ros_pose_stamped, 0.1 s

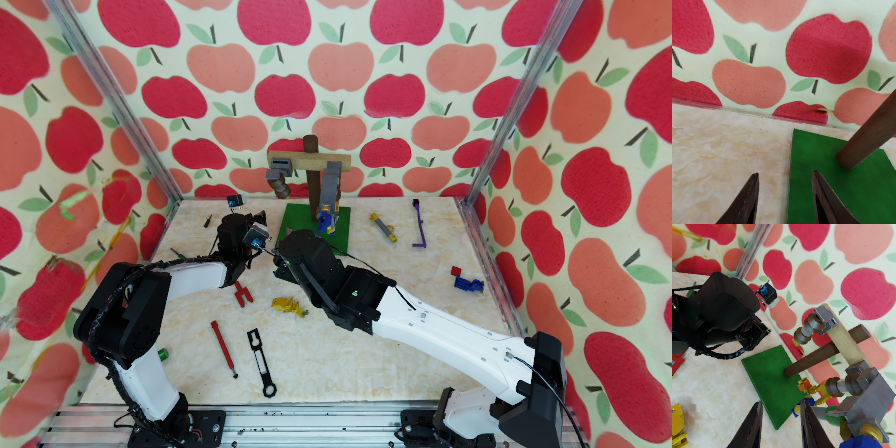R 297 48 330, 82 46 -33, 56 -56 61, 29. L 516 190 158, 96 -3 -26, 3 -98 21, 40. Camera -59 -56 798, 65 0 -76, 0 -100 0
right_pose: {position: {x: 0.2970, y: 0.0477, z: 0.3304}, orientation: {x: 0.670, y: 0.464, z: 0.577, w: 0.053}}
right_gripper: {position: 0.0286}
left_pose: {position: {x: 0.5160, y: 0.1896, z: 0.1576}, orientation: {x: 0.791, y: 0.074, z: 0.603, w: 0.076}}
left_gripper: {position: 0.0404}

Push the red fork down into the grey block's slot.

right_pose: {position: {x: 0.2971, y: 0.0477, z: 0.3304}, orientation: {x: 0.670, y: 0.464, z: 0.577, w: 0.052}}
right_gripper: {position: 0.0284}
left_pose: {position: {x: 0.5206, y: 0.1989, z: 0.1059}, orientation: {x: 0.866, y: 0.088, z: 0.487, w: 0.072}}
left_gripper: {position: 0.0395}
